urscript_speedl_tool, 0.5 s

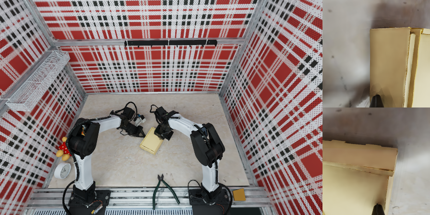R -8 819 430, -24 97 3, 86 23 -46, 0. L -123 852 464, 64 77 -5, 70 -61 -37, 0. Camera 875, -1 77 64, 100 1 0

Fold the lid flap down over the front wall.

speedl(in_tool([0.000, 0.000, 0.000, 0.00, 0.00, 0.00]), a=5) # right
rq_move(255) # right
speedl(in_tool([-0.001, 0.007, 0.005, 0.00, 0.00, 0.01]), a=5) # left
rq_move(255) # left
